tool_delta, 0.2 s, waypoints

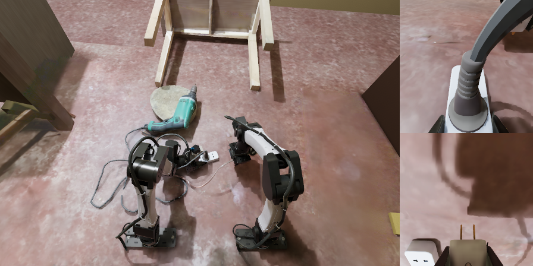R 168 884 423, -10 99 -3, 33 1 -94, 32. L 19 924 453, 89 36 28, 31 -1 -95, 44. Camera 943, 0 84 55, 100 -1 0

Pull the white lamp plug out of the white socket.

R513517513496509502468 L500500500500500500456
